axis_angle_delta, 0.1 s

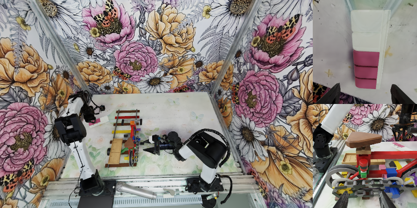R 197 37 126, 1 99 -11, 100 -1 0, 45. L 446 445 66, 5 0 -100, -91 -41 -4, 69. Camera -98 -26 885, 63 -1 -77, -3 -100 0

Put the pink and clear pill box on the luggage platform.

right position: 0.0 0.0 0.0; rotation: 0.51 0.59 0.62 0.1; gripper: 4.5
left position: 0.0 0.0 -0.5; rotation: -0.52 -0.51 0.68 0.2; gripper: 7.0
